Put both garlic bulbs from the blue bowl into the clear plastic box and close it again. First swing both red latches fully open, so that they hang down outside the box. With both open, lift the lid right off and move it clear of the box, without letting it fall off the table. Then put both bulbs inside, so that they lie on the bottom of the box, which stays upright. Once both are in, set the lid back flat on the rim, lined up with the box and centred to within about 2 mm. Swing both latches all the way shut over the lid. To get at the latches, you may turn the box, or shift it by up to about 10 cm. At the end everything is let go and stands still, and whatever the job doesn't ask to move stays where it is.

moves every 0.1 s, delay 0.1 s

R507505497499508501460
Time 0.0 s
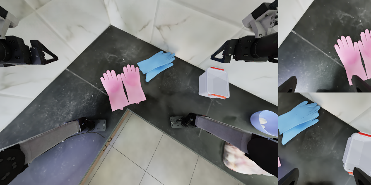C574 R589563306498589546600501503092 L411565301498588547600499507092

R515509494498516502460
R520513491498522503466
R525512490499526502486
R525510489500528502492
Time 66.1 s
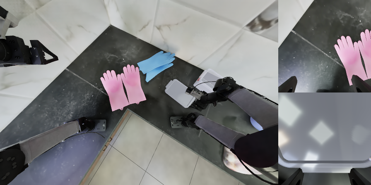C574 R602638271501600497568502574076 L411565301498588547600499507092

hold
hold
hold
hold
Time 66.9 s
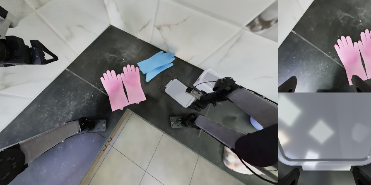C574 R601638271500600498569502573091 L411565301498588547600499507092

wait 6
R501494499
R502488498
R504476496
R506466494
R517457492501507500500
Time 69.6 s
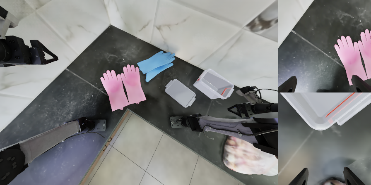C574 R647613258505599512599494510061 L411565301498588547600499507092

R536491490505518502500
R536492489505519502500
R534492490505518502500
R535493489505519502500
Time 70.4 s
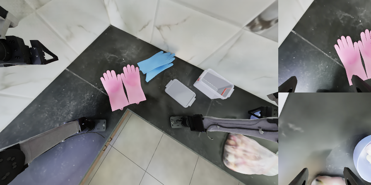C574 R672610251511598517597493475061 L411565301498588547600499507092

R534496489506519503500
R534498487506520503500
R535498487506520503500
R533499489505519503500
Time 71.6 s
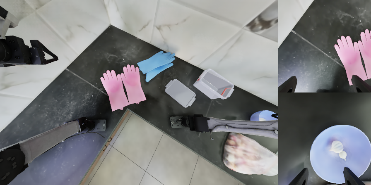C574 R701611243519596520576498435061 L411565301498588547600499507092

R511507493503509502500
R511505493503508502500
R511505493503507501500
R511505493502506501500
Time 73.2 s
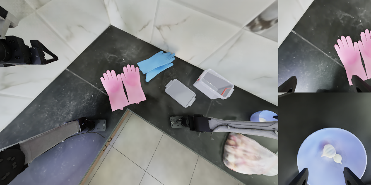C574 R707614241520596520567502426061 L411565301498588547600499507092

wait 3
R502512498497494503495
R503524495493489506495
R503535494490485509500
R498541492487483512500
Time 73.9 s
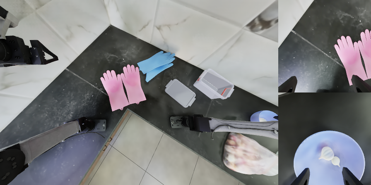C574 R710618240517597519571502429056 L411565301498588547600499507092

R495537493489486510500
R493530495491489507500
R492518499493492505500
R494517501495493503500
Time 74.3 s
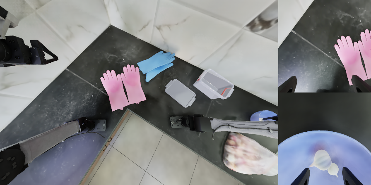C574 R710627238509599514576503435056 L411565301498588547600499507092

R495520502495495503500
R495523502496495503500
R498522502496496501500
R501520501496496500500
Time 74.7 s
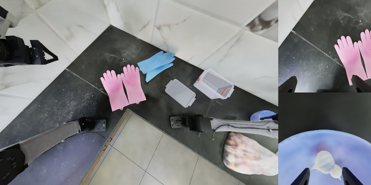C574 R709631238506599514576505435056 L411565301498588547600499507092

R501519501496496499500
R503513501496496499500
R501514501496496499500
R502512501496496499500
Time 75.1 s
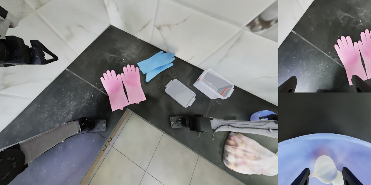C574 R709634238506599514576505436056 L411565301498588547600499507092

R501512501496496499500
R500510501496496500500
R500510501496496500500
R500508501496496500500
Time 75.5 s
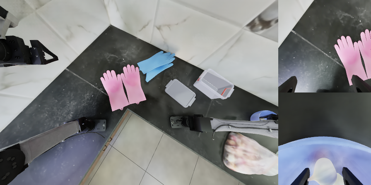C574 R709635239506599514576504436056 L411565301498588547600499507092

R500508501496496500500
R500509501496496500500
R499508500497497500470
R498507499498498501470
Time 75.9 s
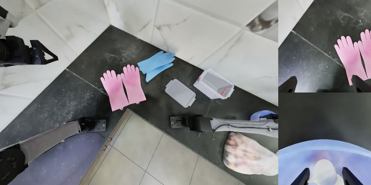C574 R709636239506599512578502437043 L411565301498588547600499507092

R499504498499499500484
R498504499499499501484
R498504499499499501484
R498503499
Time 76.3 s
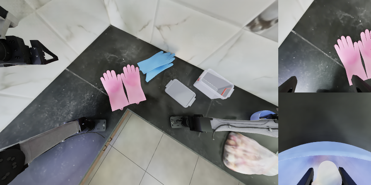C574 R709636239506599512579502438043 L411565301498588547600499507092

R498503499
R498503499
R498503499
R498503499
R498503499
R498503499
R498504499
R498493499
R498484499
R496470502
R492458506501501500490
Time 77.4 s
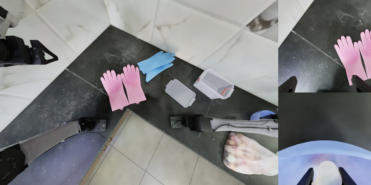C574 R710634239507599510579501439043 L411565301498588547600499507092

R478452518
R465449528502502500490
R460445533503503499490
R467440533503504494490
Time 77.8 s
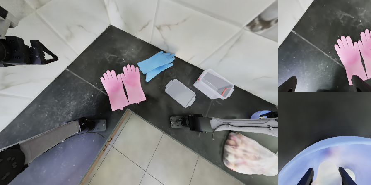C574 R700629246499599510580507441043 L411565301498588547600499507092

R477446529503506490490
R476457528503506492490
R475463529503507493490
R476464530503506493490
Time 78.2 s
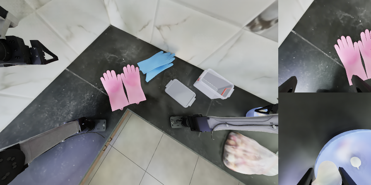C574 R690620255502599511580505441043 L411565301498588547600499507092

R475464530504507492490
R474463530504507492490
R474464529504507492490
R475466530504507492490
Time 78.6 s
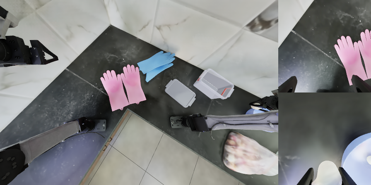C574 R680616265503599512580505440043 L411565301498588547600499507092

R474468530504507492490
R473470529504507493490
R473470528504508493490
R472471528504508493490
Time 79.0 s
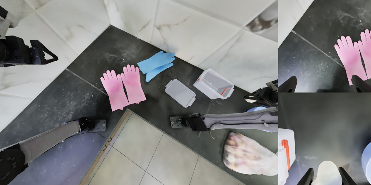C574 R669613275504599512580504440043 L411565301498588547600499507092

R472472528504508493490
R472473529504508493490
R472474529504508493490
R473475528505509494490
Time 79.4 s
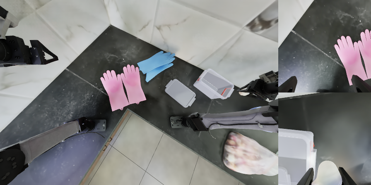C574 R658610285506599513579503439043 L411565301498588547600499507092

R472477527505509494490
R472478527505509494490
R472479527505509494490
R472479528506509494490
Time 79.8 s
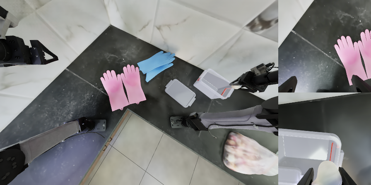C574 R647608295507599513579502439043 L411565301498588547600499507092

R473481528506509494490
R476482525506509494490
R484482518506509494490
R489485514506509494490
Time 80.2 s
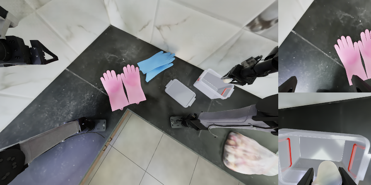C574 R638609304509599513578501438043 L411565301498588547600499507092

R492487511506508494490
R492488511506507495490
R493487511507506495490
R496486510507506495490
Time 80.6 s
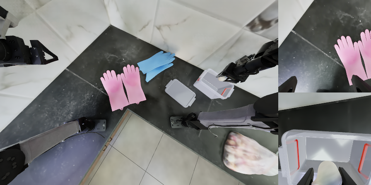C574 R634610307510599513577501436043 L411565301498588547600499507092

R498486508507506495490
R498485508507506495490
R498485508507506495490
R498485508506505495490
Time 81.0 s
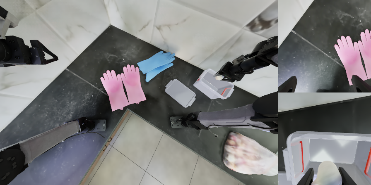C574 R631612309511599513576501435043 L411565301498588547600499507092

R499484507506505495490
R501483504506505495490
R503484502506505496490
R504484501506504496490
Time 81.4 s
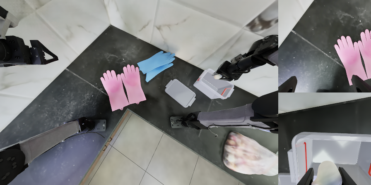C574 R630612310511598514576500435043 L411565301498588547600499507092

R504483502506504496490
R504482502506504496490
R503484501505504496490
R503489501504503498490
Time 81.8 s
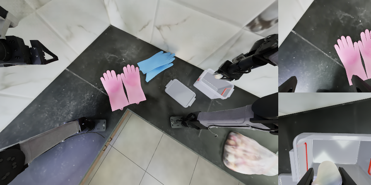C574 R631609310514598517574501433043 L411565301498588547600499507092

R502495501
hold
hold
hold
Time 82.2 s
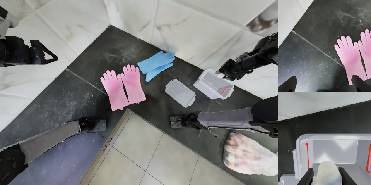C574 R631608310515597518573501432043 L411565301498588547600499507092

R501515501
R502530502
R501533501
R501538502
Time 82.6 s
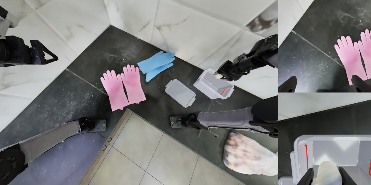C574 R630613310515597518573501432043 L411565301498588547600499507092

R504539505
R503536504
R503535504
R503530504
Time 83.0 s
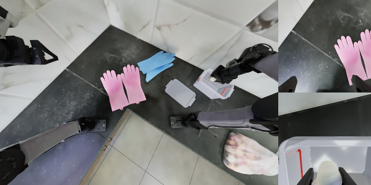C574 R631622310516597519573501432043 L411565301498588547600499507092

R503530503
R501524501
R501522500
R500521500498500501490
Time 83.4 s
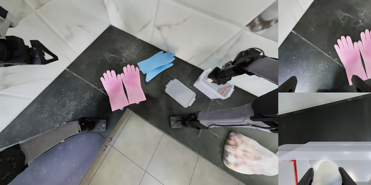C574 R631626312517596520573502432043 L411565301498588547600499507092

R499522498497500501490
R499524497497500502490
R499520497497500502490
R499519497497500502490
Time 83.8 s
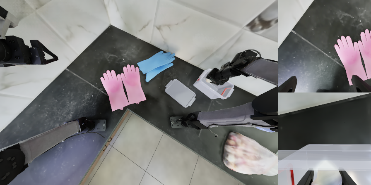C574 R632629312517596520573502431043 L411565301498588547600499507092

R499519497497500502490
R498521496497500502490
R498519495497500502490
R498516496497500502490
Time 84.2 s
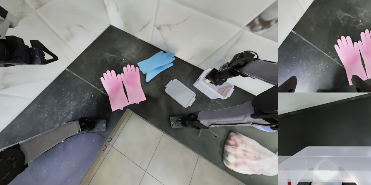C574 R632632312517596521573502431043 L411565301498588547600499507092

R498513496497500502490
R498513496497500502490
R498513496496500502514
R498513496496500502510
